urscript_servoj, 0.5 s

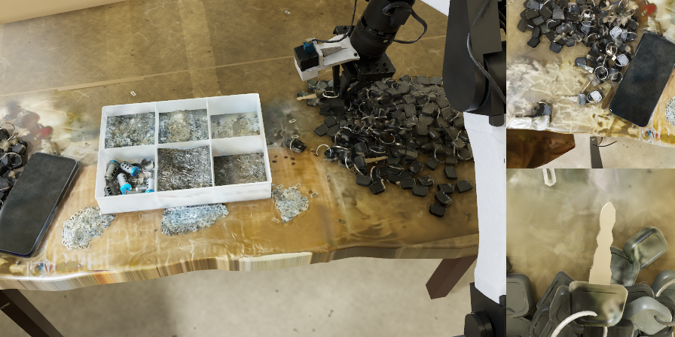R joints 1 134 110 -64 -15 -97, 458 -257 39, 2 26 -97, 99 13 6, 23. L joints 14 77 98 -85 7 11, 271 357 316, 46 0 -89, 2 -100 1, 95. Camera -117 -3 706, 55 -10 -83, -18 -98 0
servoj([0.0179, 2.3399, 1.9211, -1.1238, -0.2598, -1.6897]) # right
rq_move(192) # right
servoj([0.2397, 1.3371, 1.7088, -1.4786, 0.1145, 0.1836]) # left
rq_move(0) # left

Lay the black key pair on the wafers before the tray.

servoj([0.0836, 2.0696, 1.7163, -1.1550, -0.2398, -1.5564]) # right
rq_move(255) # right
